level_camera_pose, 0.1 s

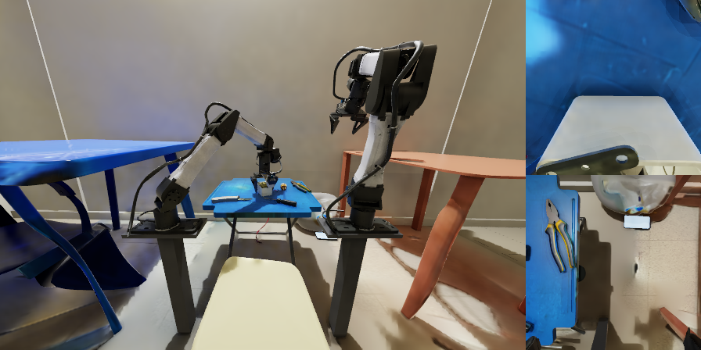R 361 -17 689, 0 88 47, 100 0 0, 92. L 7 278 743, -1 100 -2, -94 -2 -35, 88. Camera 301, 0 26 97, 100 0 0
R590496422500588547600500500092 L502570436499600498406498465088

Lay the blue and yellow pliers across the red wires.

R587501425499588548600500502092 L501563436498600498406498465088
